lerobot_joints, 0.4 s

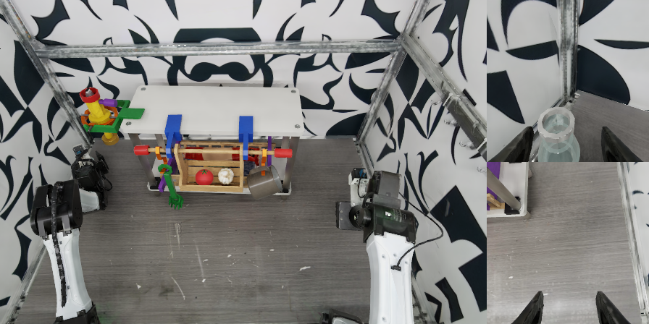R joints -17 61 63 -58 -8 -10, 264 -357 216, 56 -2 -83, -6 -100 -1, 53. L joints 15 144 82 59 -14 -2, 602 509 57, 87 49 -8, 49 -87 -1, 67. Camera -110 -83 889, 63 0 -77, -1 -100 -1
{"right_j1.pos": -17.2, "right_j2.pos": 61.1, "right_j3.pos": 62.9, "right_j4.pos": -58.5, "right_j5.pos": -8.2, "right_j6.pos": -10.2, "right_grip.pos": 57, "left_j1.pos": 14.5, "left_j2.pos": 144.2, "left_j3.pos": 81.8, "left_j4.pos": 58.8, "left_j5.pos": -13.9, "left_j6.pos": -1.6, "left_grip.pos": 72}

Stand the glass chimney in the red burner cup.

{"right_j1.pos": -17.2, "right_j2.pos": 61.1, "right_j3.pos": 62.9, "right_j4.pos": -58.5, "right_j5.pos": -8.2, "right_j6.pos": -10.2, "right_grip.pos": 57, "left_j1.pos": 14.9, "left_j2.pos": 144.6, "left_j3.pos": 82.0, "left_j4.pos": 60.5, "left_j5.pos": -14.2, "left_j6.pos": -1.5, "left_grip.pos": 71}
